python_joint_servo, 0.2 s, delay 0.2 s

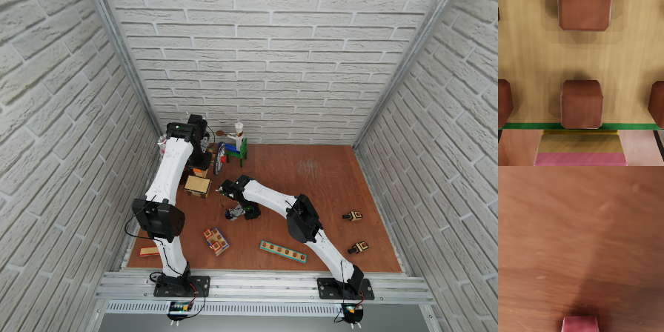R joints 55 144 129 -86 13 -49, 289 33 25, 7 -28 -96, 97 26 -1, 30. L joints -9 108 121 -90 -5 2, 381 256 244, 24 4 -97, -17 -98 -8, 31. Camera -115 67 889, 62 0 -79, 1 -100 1
right.servo_j([0.954, 2.513, 2.255, -1.498, 0.233, -0.860])
right.gripper.move(0.030)
left.servo_j([-0.159, 1.881, 2.118, -1.567, -0.079, 0.030])
left.gripper.move(0.031)

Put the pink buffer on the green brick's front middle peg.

right.servo_j([0.907, 2.398, 2.189, -1.463, 0.099, -0.915])
right.gripper.move(0.000)
left.servo_j([-0.158, 1.877, 2.119, -1.569, -0.078, 0.030])
left.gripper.move(0.000)
